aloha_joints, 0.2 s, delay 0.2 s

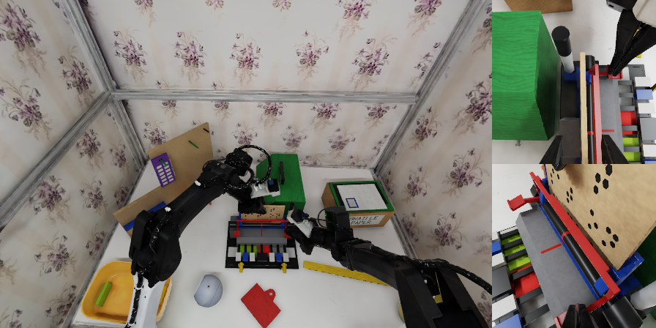R joints 13 94 41 11 -40 -31, 351 -108 98, 41 76 -50, 89 -46 2, 0. L joints -28 124 116 -59 34 53, 400 -15 171, 2 -64 -77, -100 -3 0, 33. Camera -55 17 851, 69 4 -72, 5 -100 -1
[-0.484, 2.164, 2.022, -1.030, 0.587, 0.926, 0.36, 0.223, 1.649, 0.718, 0.200, -0.692, -0.540, 0.00]

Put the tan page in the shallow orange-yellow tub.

[-0.484, 2.164, 2.022, -1.030, 0.587, 0.926, 0.00, 0.222, 1.650, 0.714, 0.175, -0.680, -0.539, 0.00]
